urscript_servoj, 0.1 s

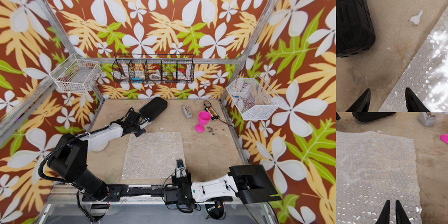R joints 94 78 23 -27 60 79, 130 -116 62, 85 14 -50, 17 -99 2, 7. L joints -26 98 61 -21 -2 33, 377 128 79, 47 -20 -86, -78 -56 -30, 50. Camera -47 -56 796, 63 0 -78, 0 -100 0
servoj([1.6375, 1.3585, 0.4038, -0.4660, 1.0515, 1.3823]) # right
rq_move(235) # right
servoj([-0.4456, 1.7177, 1.0724, -0.3751, -0.0266, 0.5694]) # left
rq_move(115) # left

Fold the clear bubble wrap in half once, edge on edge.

servoj([1.7273, 1.4119, 0.4442, -0.6498, 1.0561, 1.6005]) # right
rq_move(254) # right
servoj([-0.4702, 1.8547, 1.2816, -0.6437, 0.0110, 0.7197]) # left
rq_move(126) # left
